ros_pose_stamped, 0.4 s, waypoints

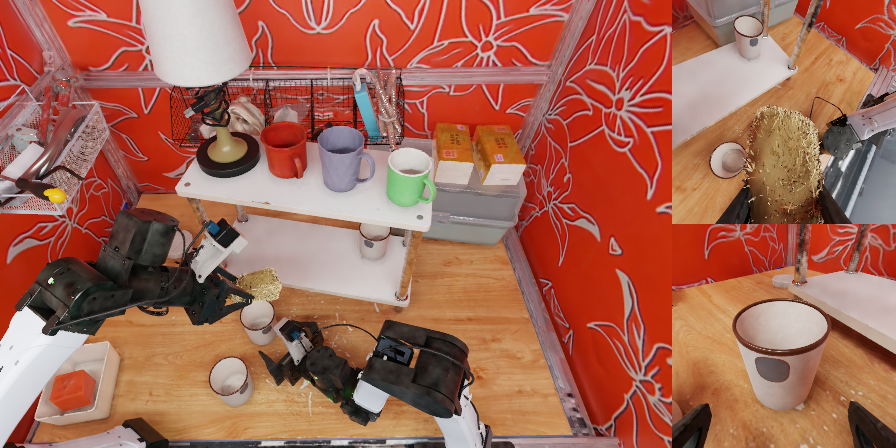R 232 75 60, 65 73 -23, 75 -66 0, 92. L 200 104 327, 32 -67 -67, -78 -59 21, 41. Camera -126 -55 882, 64 0 -76, -1 -100 -1
right_pose: {position: {x: 0.2318, y: 0.0747, z: 0.0604}, orientation: {x: -0.716, y: -0.321, z: -0.565, w: 0.254}}
right_gripper: {position: 0.0921}
left_pose: {position: {x: 0.1999, y: 0.1041, z: 0.3268}, orientation: {x: 0.836, y: -0.370, z: 0.308, w: 0.262}}
left_gripper: {position: 0.0407}

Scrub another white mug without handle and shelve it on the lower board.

right_pose: {position: {x: 0.2739, y: 0.1207, z: 0.0402}, orientation: {x: -0.691, y: -0.311, z: -0.596, w: 0.265}}
right_gripper: {position: 0.0925}
left_pose: {position: {x: 0.1997, y: 0.1041, z: 0.3269}, orientation: {x: 0.836, y: -0.371, z: 0.307, w: 0.262}}
left_gripper: {position: 0.0310}
